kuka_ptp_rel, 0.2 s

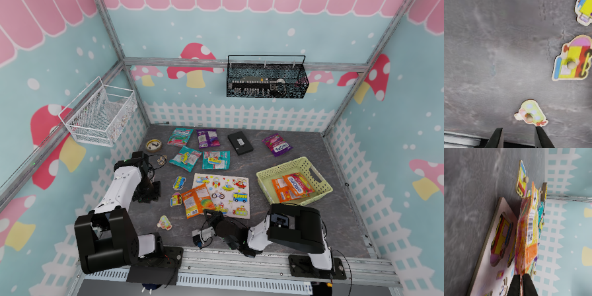R joints 79 120 41 57 33 -79, 172 130 49, 67 67 -32, 21 23 95, 4. L joints 15 74 52 -68 0 0, 190 355 101, 0 -1 -100, 26 -97 0, 28. Camera -117 55 833, 64 3 -77, 6 -100 1

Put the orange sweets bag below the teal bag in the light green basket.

R: PTP_REL {A1 0.00, A2 -2.61, A3 0.26, A4 -3.24, A5 0.00, A6 -0.06}
R: GRIP(0.2)
L: GRIP(28.0)
